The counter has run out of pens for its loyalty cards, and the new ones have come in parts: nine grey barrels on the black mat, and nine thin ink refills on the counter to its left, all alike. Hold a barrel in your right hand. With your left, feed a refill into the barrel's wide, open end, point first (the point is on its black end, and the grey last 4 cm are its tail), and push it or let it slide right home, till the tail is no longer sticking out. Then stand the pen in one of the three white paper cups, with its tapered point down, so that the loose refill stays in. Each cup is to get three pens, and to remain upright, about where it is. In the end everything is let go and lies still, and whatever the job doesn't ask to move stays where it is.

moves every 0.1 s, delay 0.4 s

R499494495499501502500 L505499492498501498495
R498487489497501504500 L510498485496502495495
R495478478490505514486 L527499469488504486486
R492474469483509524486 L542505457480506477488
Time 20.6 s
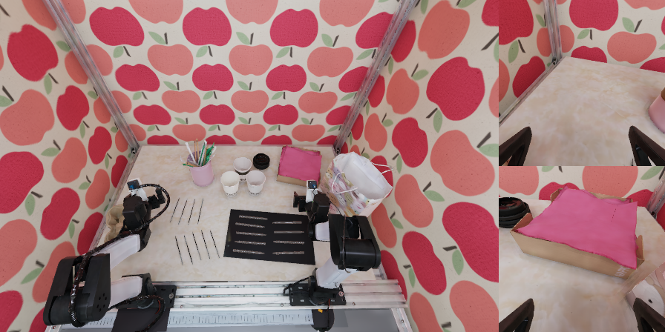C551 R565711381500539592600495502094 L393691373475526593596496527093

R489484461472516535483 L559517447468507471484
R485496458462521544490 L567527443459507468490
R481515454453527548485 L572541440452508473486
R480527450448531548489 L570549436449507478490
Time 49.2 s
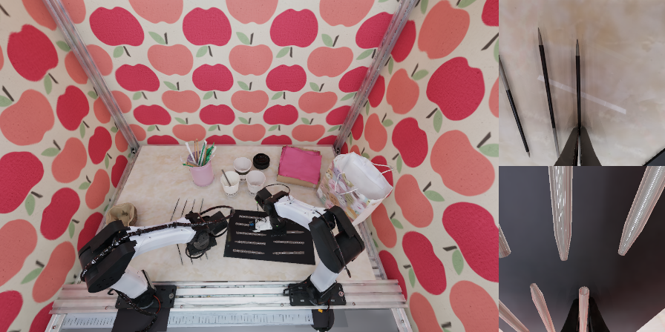C551 R532723338517599500501500600008 L454724322492599508592504540002

R479432501495492522494 L528437496478493472499
R462420499495483534494 L535415491474495464499
R448418494495476543494 L538406481471499461499
R433436490496466549494 L540405472470503458499
R424451490499460554494 L543405469469506457499
R421469493506457558494 L544410473471508454499
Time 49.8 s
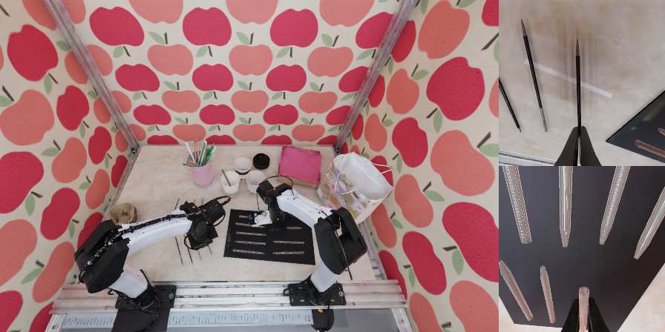C551 R528713341506600498497502600008 L460714325511599497588492546002

R420479500512457563494 L545414479473508453499
R431484501516462560494 L537438489477507460499
R443484498518466556494 L530455498482505466499
R459477497517476544494 L519472504488503476499
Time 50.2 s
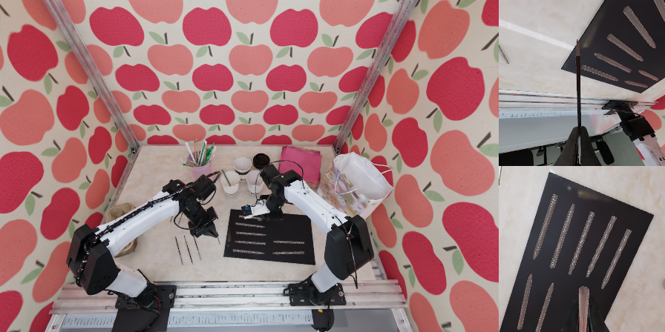C551 R510696340465593490468498595008 L472688322548584474581469550002

R472472497515484534494 L512481507493502483499
R482473498510490523494 L508483507498501488499
R489477498507494516494 L506482505499500490499
R493479499505496512494 L505482503500500492499
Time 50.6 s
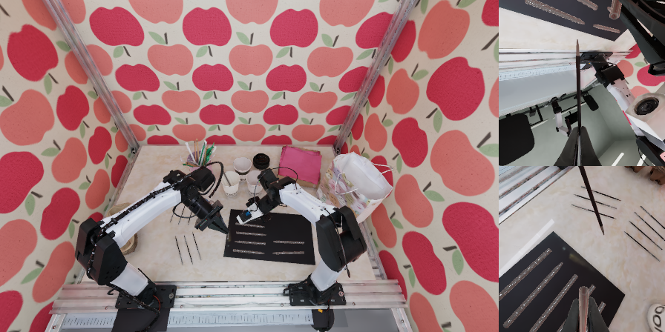C551 R493698339431568477445471578008 L482675320569557456572455553002

R495482498503497509494 L504483503500499492499
R496483497503497508494 L504483504500499493499
R496484497502498508494 L504484503500499493499
R497485498502498507494 L503486503500499494499
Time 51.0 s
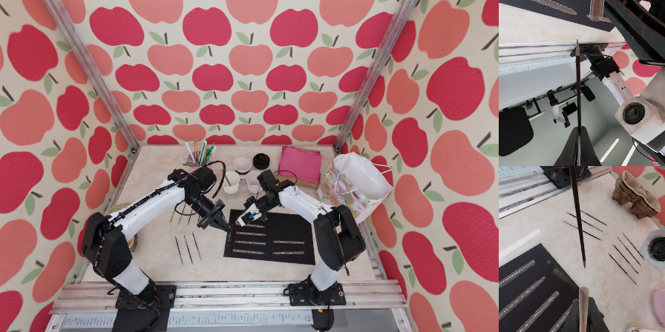C551 R488696339422557476445455570008 L484675321572551453570453554002

R498488498502499505494 L502490501500500496499
R499492498501499503494 L500494500
R500496499 L500496500
hold
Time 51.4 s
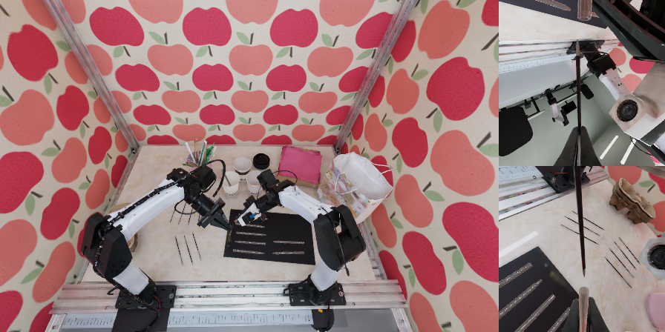C551 R487694339420554475446452569008 L485672321574549453568450554002

hold
hold
hold
hold
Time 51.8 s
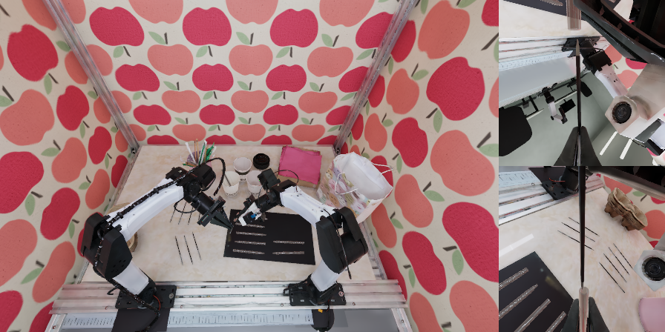C551 R487691338418551474447449568008 L485670322575546453566448554002

hold
hold
hold
hold
hold
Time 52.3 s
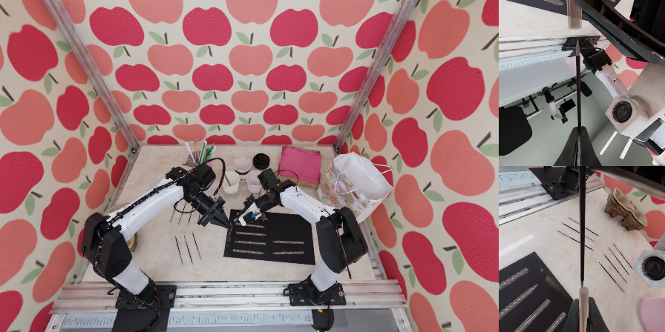C551 R487691338418551474447449567008 L485670322575546453566448554002

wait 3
R501499499
R502498496
R502495495
R501493493
R501492493
R500494493
R501497494
R501499495
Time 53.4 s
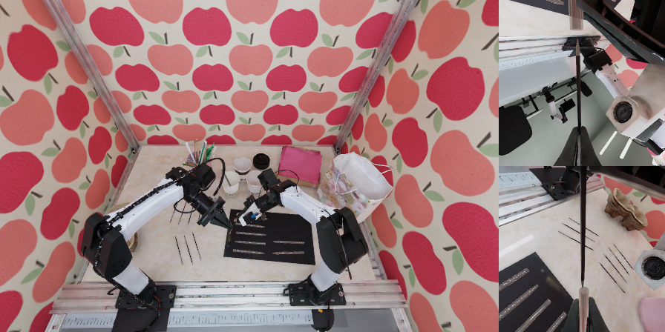C551 R487690338418551474447449567008 L485670322575546453566448555002

R500500495
R500500496
R500500496
R500500497
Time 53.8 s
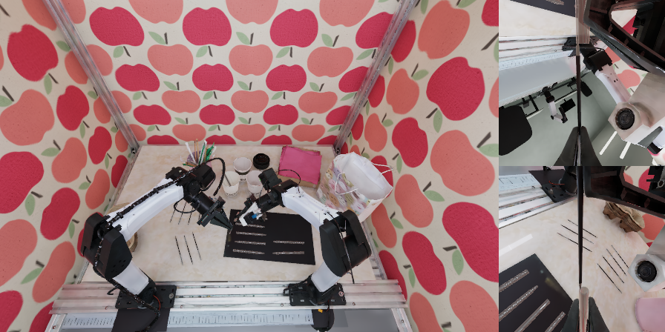C551 R487689337418551475447448567008 L485670322575546453566448555002

R500500498
hold
hold
hold
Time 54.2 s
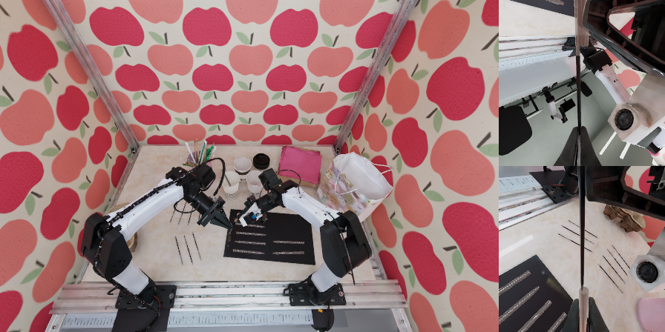C551 R487688336418551475447449568008 L485670322575546453566448555002

R499502499
R499502498
R499502499
hold
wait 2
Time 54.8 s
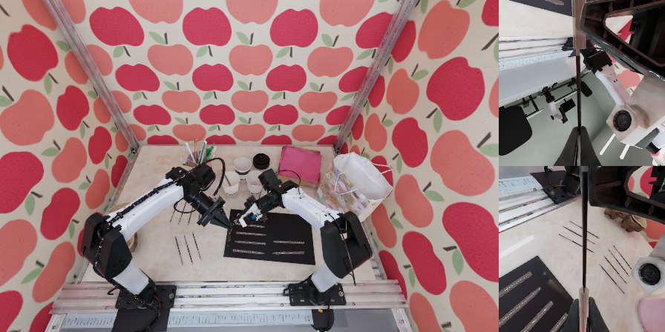C551 R487689336418551474447450568008 L485670322575546453566449555002

R499500500
R499498499
R499498499 L501502502
R499498499 L501505504
L501510509
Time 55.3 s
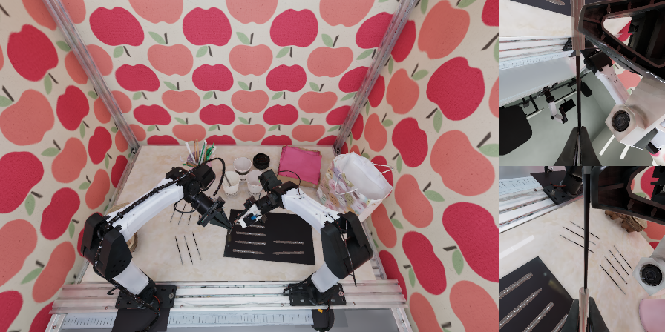C551 R487689335418551475447450568008 L485670322575546453566449555002

L502515513
L503521517
L504525520
L504524519
